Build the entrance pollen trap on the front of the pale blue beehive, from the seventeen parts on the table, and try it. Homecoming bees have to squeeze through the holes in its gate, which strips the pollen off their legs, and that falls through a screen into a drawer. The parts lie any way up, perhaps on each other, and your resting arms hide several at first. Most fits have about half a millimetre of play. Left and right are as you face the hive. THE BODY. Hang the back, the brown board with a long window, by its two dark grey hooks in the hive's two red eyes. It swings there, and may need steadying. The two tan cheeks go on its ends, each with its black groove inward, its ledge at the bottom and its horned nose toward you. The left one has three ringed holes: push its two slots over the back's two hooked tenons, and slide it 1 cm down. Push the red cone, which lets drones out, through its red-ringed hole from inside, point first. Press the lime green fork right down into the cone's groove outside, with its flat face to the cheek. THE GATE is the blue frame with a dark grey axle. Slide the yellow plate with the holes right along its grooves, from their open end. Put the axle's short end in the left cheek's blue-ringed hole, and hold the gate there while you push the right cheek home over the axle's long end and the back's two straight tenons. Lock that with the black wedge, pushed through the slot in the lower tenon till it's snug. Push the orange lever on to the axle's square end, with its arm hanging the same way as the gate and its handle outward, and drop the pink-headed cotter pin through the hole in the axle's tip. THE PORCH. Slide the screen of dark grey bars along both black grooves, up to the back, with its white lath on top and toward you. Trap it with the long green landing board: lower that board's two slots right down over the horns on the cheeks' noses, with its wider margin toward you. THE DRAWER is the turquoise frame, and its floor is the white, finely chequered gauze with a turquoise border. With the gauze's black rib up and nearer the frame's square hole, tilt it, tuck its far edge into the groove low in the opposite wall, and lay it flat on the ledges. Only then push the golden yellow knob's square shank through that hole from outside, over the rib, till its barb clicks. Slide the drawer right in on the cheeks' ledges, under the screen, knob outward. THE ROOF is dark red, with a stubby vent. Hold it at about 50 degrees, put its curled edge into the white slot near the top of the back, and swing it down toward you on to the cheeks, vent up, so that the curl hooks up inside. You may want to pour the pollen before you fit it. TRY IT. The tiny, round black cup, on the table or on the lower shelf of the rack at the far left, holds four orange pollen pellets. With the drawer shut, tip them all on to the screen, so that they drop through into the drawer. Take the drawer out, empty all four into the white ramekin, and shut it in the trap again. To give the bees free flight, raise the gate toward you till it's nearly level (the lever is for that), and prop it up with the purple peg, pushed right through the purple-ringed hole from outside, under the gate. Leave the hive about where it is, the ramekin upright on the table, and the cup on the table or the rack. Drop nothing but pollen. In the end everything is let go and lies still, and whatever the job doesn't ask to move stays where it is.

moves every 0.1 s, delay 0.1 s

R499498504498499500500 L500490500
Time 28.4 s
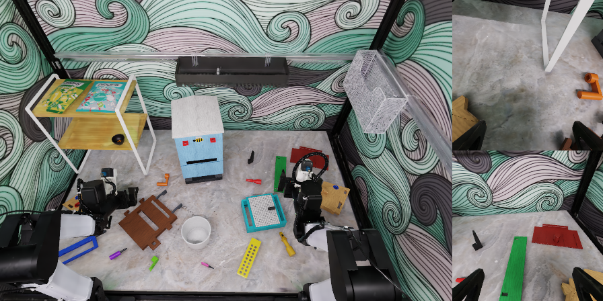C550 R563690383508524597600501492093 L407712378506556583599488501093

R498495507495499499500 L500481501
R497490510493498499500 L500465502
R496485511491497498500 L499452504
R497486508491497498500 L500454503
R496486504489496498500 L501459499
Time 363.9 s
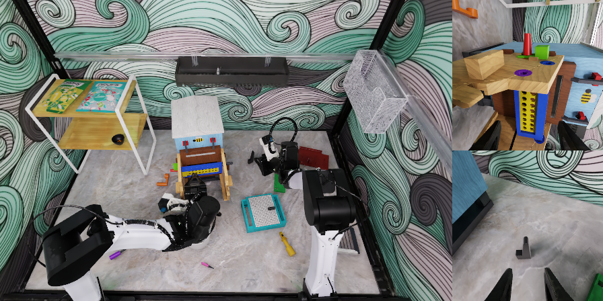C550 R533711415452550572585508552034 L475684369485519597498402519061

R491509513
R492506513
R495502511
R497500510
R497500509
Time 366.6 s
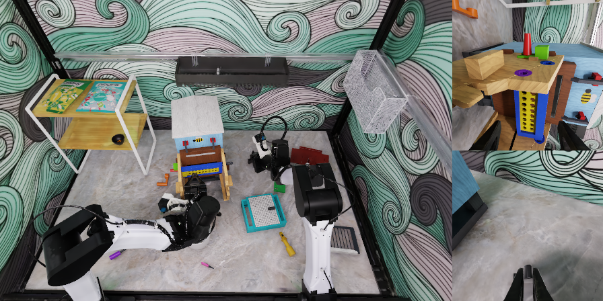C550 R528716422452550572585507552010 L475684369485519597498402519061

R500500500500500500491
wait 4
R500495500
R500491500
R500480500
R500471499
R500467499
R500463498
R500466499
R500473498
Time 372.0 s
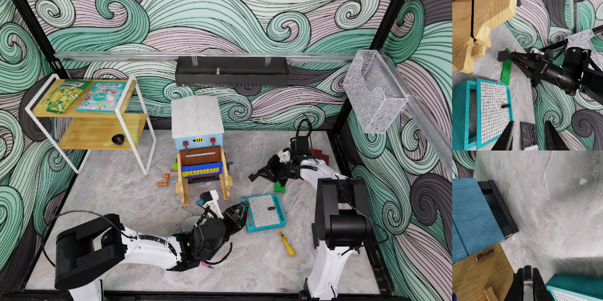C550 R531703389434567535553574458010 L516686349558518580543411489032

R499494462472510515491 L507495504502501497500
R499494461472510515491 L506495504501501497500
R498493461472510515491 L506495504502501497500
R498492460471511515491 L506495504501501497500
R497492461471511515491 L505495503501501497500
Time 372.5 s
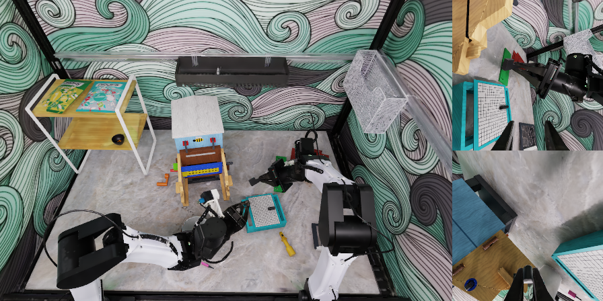C550 R532699380429566527535565433010 L517685350558517580543410488032

R497491461471511515491 L504496502
R497491462470511515491 L502497501
R497490462470511515491
R496490462470511515491
R496490463471510515491
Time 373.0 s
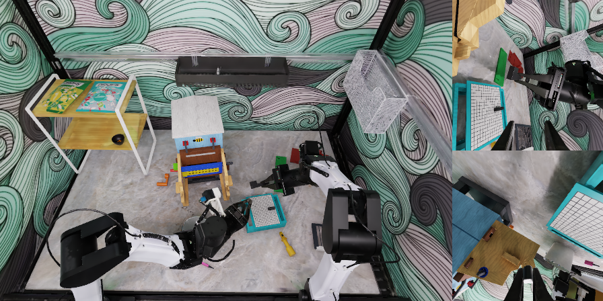C550 R532695372425563520517547413010 L518684350559515579541410487032

R496492468476508512491
R496492472478507511491
R496493473480506510491
R496493475481505510491
R497494475483505510491
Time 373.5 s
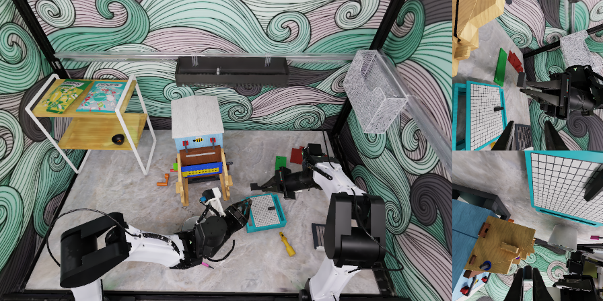C550 R531692366421560515505531405010 L518684350559515579541410487032

R497496478485504509491
R497495478485504508491
R497494479485504508491
R497494479486504508491
R498496481488503507491
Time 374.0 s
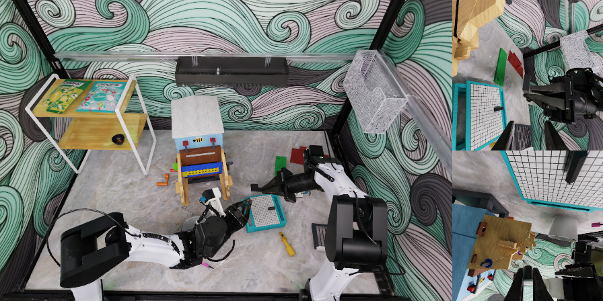C550 R531690364420558514499522402010 L518684350559515579541410487032

R497497483490502507491
R497499485491501506491
R497499486492500506491
R498500486492500505491
R498500486493500505491
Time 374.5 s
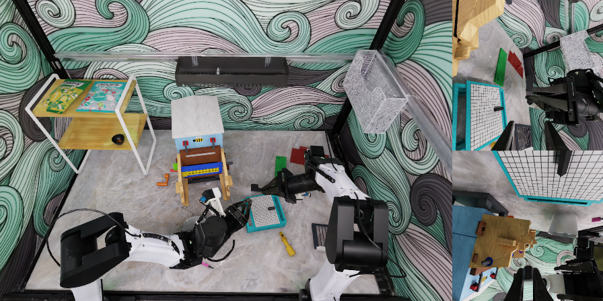C550 R531690362419557513497518402010 L518684350559515579541410487032

R498500488494500504491
R498500491496500503491
R499498496
R500499498
hold
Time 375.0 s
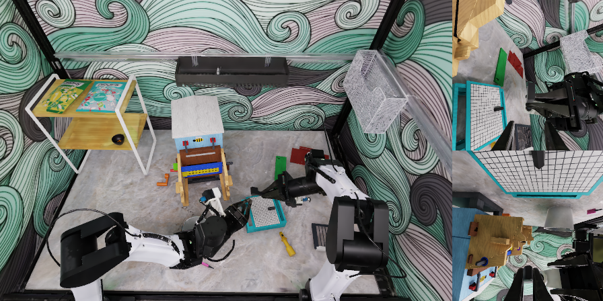C550 R531690359417554510496512401010 L518684350559515579541410487032

hold
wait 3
L501500502
L502499505501500501500
L505499508
L507499509
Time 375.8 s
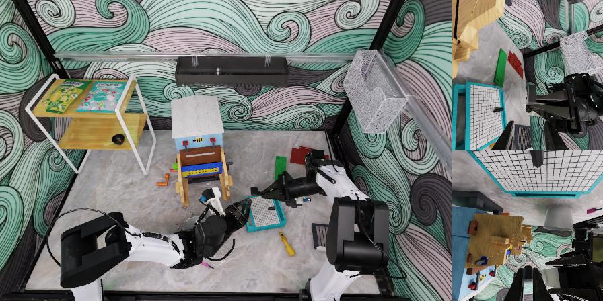C550 R531690359417554510496513401010 L518684352558515580540409487032

L508501508
L507502507
L507503507
L507504507
L507503507
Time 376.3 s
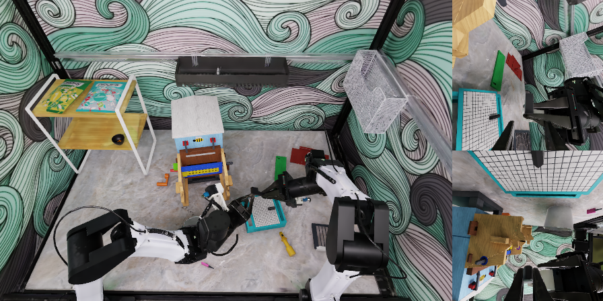C550 R531690359417554510496513401010 L520684355558514580540409487032

L507503506
L507503506
L507503507
L507503507
L507503507
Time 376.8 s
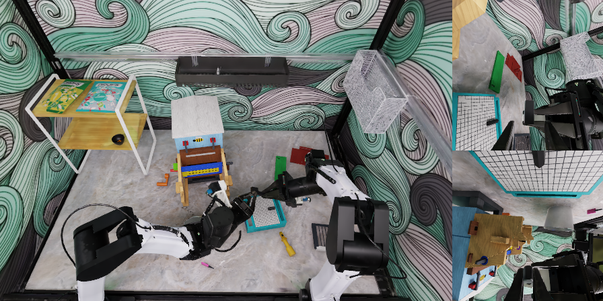C550 R531690359417554510496513401010 L523684358558514580540409487032

L506503506
L505503504
L504503502
L503502501
L502502500
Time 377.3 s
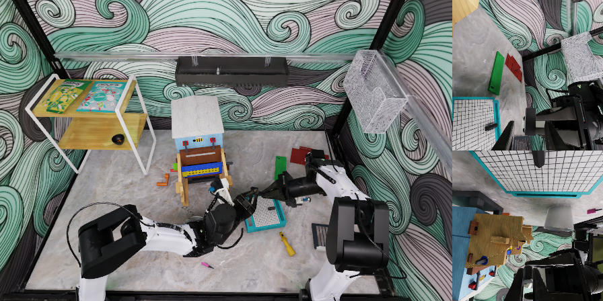C550 R531690359417554510496513401010 L524685359558515580540409487032

L502502500
L502502500
hold
hold
hold
hold
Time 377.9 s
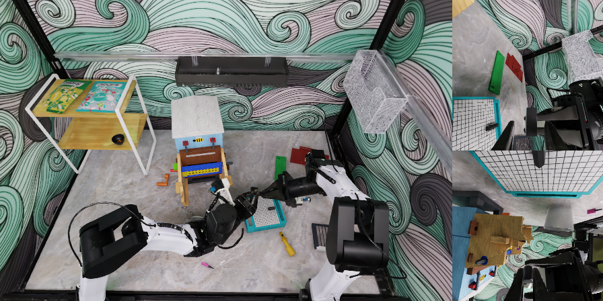C550 R531690359417554510496513401010 L524685359559515580541410487032

L500500500501500500468
L500499500501500500468
L500499500500500500486
L499498500500500499491
L499498500500500499491
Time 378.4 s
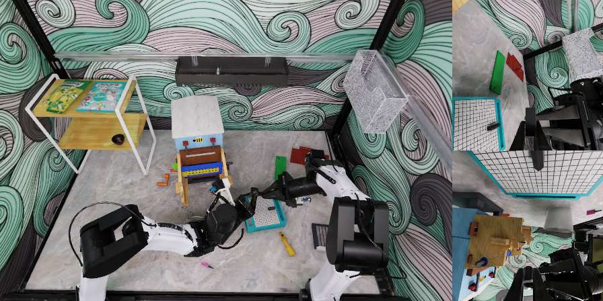C550 R531690359417555510496513401010 L524686359559516579543411486009

L499498500500500499492
L499498500
L499498500
L499498500
L499498500
L499498500
L499498500
L499498500
L499498500
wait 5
R499499500500500501514
R499499501500500501513
R499499500500500501511
hold
R501502500 L501499499
R501502500 L501499499
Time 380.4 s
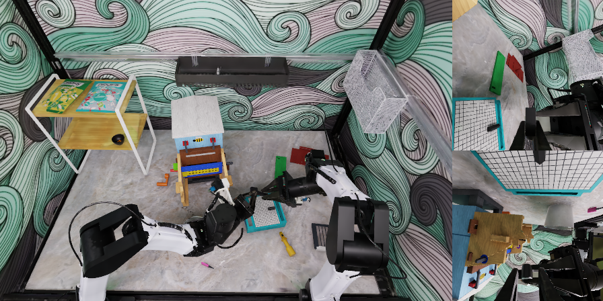C550 R530689359416553510496513401022 L524685360559515580542410486009

R501502500 L501499499
R501502500
R501502501
R501502500
R501502500
R501502500
R501502500
R501502500
R501502500
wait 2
R504498500
R507496499
R516490498
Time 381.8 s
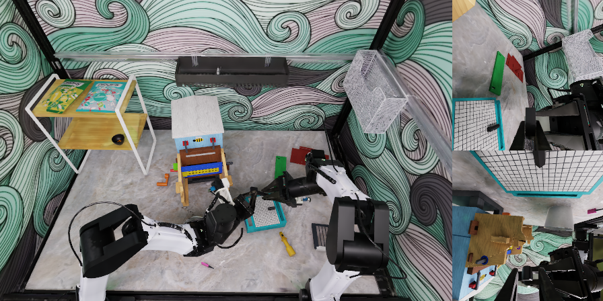C550 R531690359416554511496513401022 L524685360559515580542410486009

R522484498
R523482497
R521486494
R511494492496497500500
R504500493496497501500
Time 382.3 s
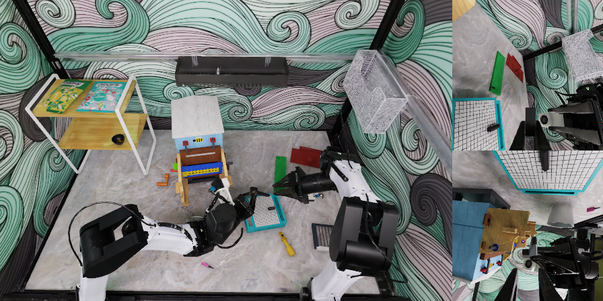C550 R540683360417554514494516402022 L524685360559515580542410486009

R499502494496497501500
R499502496497498501500
R498502498497498501500
R499502499498498501500
R499502500
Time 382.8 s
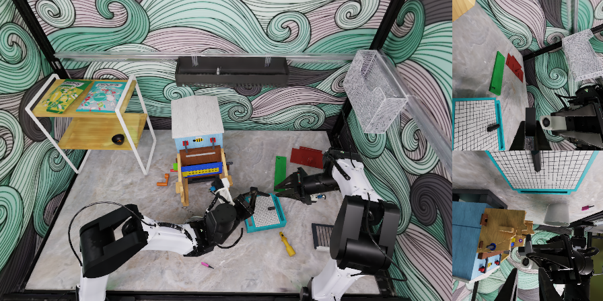C550 R540683359417554512495514401022 L524685360559515580542410486009

hold
hold
hold
hold
hold
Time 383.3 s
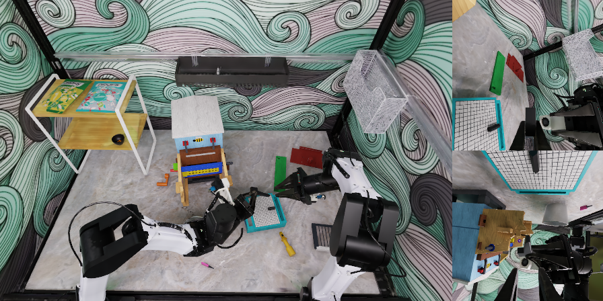C550 R540683358417554510496513401022 L524686360559515579542411486009

hold
R499499501503498499523 L500498501502501502491
R498498502507496499523 L499497503504502505491
R497496503513492497513 L499495504509505511491
R495495504517488496500 L497494507513507515491
R493494505521485496500 L495493510516508518491
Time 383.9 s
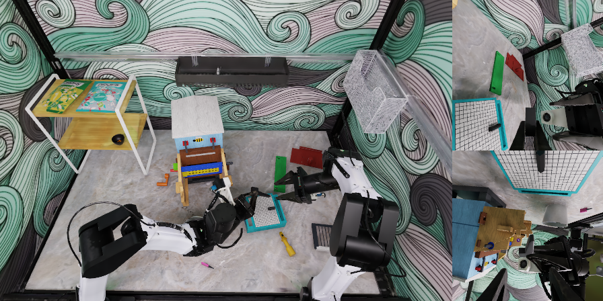C550 R540682360417555511503524403044 L524684360562515577549416477009

R493493505523484495500 L495494510517508520491
R493495504523483495500 L495495508518509520491
R493495504523483495500 L496497506518510521491
R493495504524483495500 L495498505518510520491
R493495504524483495500 L495499505518509520491
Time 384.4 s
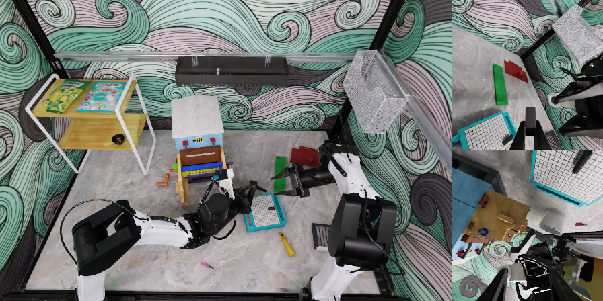C550 R537679361418556510521547414044 L523681363566513574561434457009

R493495504524483495500 L494500504518509519491
R493493505525483495500 L494501503517508519491
R493493505525483495500 L493501503517508518491
R493494505525483495500 L492502503517508518491
R493493505525482495500 L492502503518508518491
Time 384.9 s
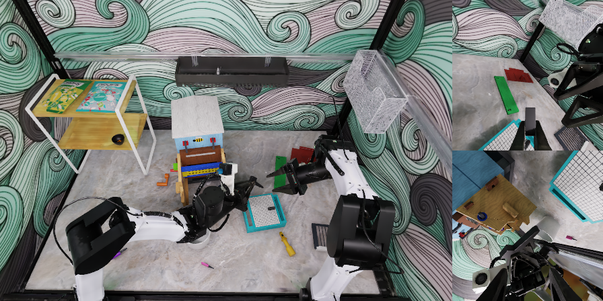C550 R535677362418557509539566436044 L522678365571511569566458438009

R493493505526482495500 L492503503518508518491
R492493505526482495500 L492503502519508518491
R492494504525482495500 L492502502520509518491
R492493505525482496500 L491502501520509518491
R492492506526482496500 L491501502520509517491
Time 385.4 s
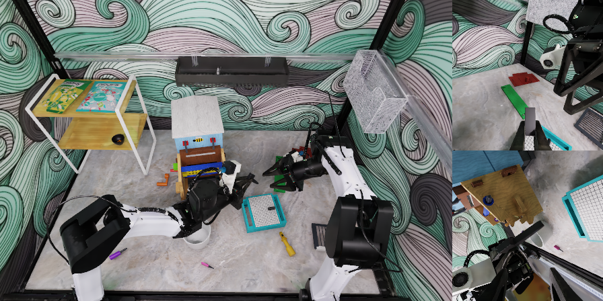C550 R532674364419558508553578467044 L520676367576510564565487425009

R492493505526482496500 L491501501520508517491
R492493505525482496500 L492501500520508516491
R492493505526482496500 L491502500520508516491
R492492506526482496500 L491502500520508515491
R491493505526482495500 L491502500520508515491
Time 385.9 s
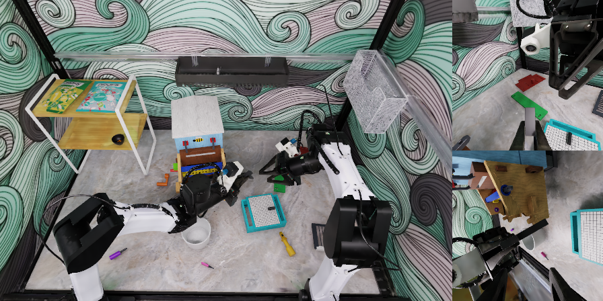C550 R529671365420559508559581501044 L518674368580509559557518420009

R491492505526482495500 L491502500520508515491
R491491506526483496500 L491502500521508515491
R492491506526483496500 L490503500521508515491
R492491506526482496500 L490505500521508515491
R491490505527482496500 L490506499521508514491
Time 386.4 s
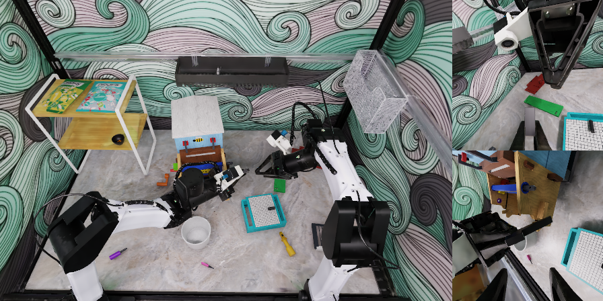C550 R526668365421560508559573535044 L515672369584507554544547424009

R490490505526482496500 L490506499521509514491
R491491504526482496500 L489505499520509513491
R491490505526482496500 L490503499520508512491
R491490505526482496500 L490504498519508511491
R490490504526482497500 L491505497519508511491
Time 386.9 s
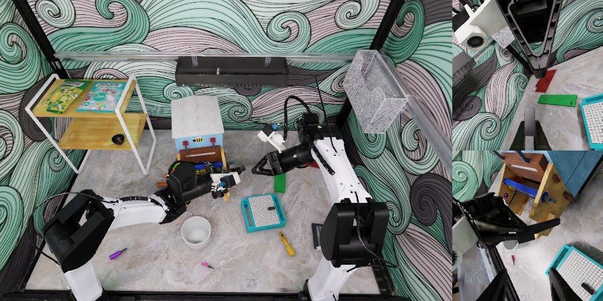C550 R523665366421561508551556566044 L512670370588507547529572436009

R490491504525482497500 L490506497518507511491
R490493504524483497500 L490506498517507510491
R490492505523485497500 L490506497517507509491
R490497504517489497500 L491507497515506508491
R491500505513493498500 L491507497513505508491
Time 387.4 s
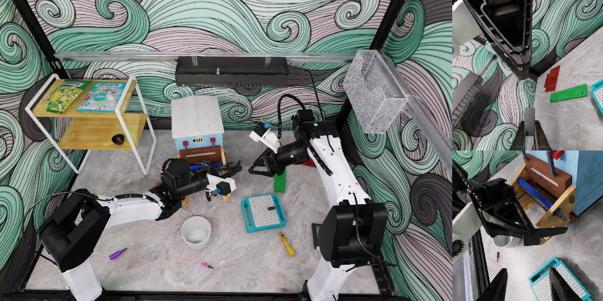C550 R520663366422562507536536586044 L509670370591507541514588455009

R491501506510496499500 L492506497512505506491
R492502506507498500500 L492505498510504505491
R492504505505499500500 L493507498509504505491
R494503504504500500500 L494508498505503504491
R496502503503500500500 L495508498502502502491
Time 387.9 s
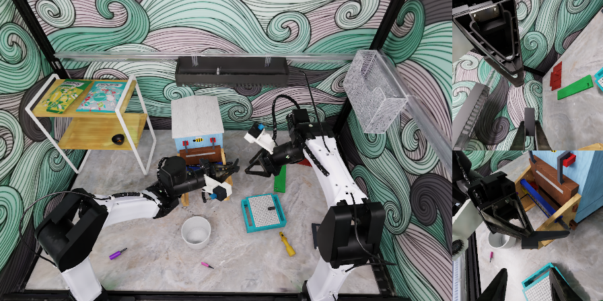C550 R517664367422562508533531589044 L507669370592506538508594466009

R497500503 L496508498
R498500503 L496508499
R498500502 L496508499
R498500502 L496508499
R498500502 L496506500
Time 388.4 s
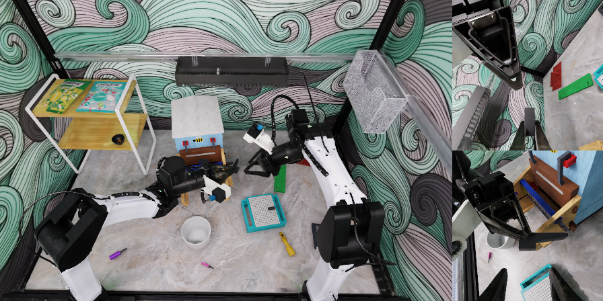C550 R517664368422562508533530589044 L507671370593507537506594467009

R498499501 L498503500
R499498500
R500498499
R501497499
R501496499
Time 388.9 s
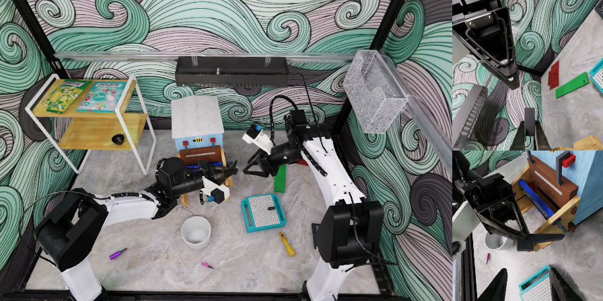C550 R517665368422562509534530589044 L506671370593507537506594466009

R500496499
R500496499
R500497499
R500498499
hold
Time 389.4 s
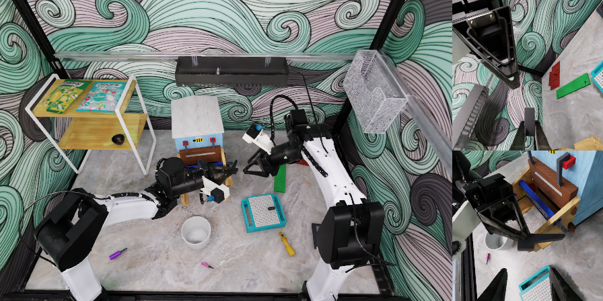C550 R517664368422562509534529589044 L506671370593507537507594466009

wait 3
R499502500
R497505499499501500500
R495508499
R493510499
R492509501
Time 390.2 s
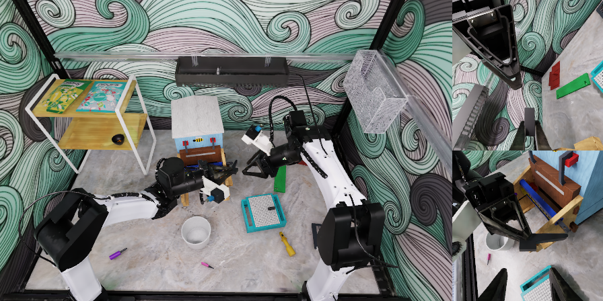C550 R515666367422562509534531589044 L506671370593507537507594466009

R492508503
R493506504
R494506504
R496504503
R497504503
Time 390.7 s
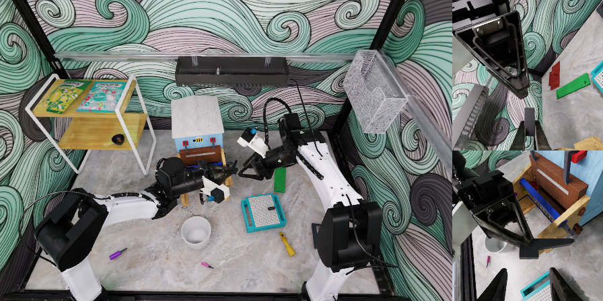C550 R513668367422562509534531589044 L506671370593507537507594466009

R498503502
R498503502
R497504502
R496504502
R495505502
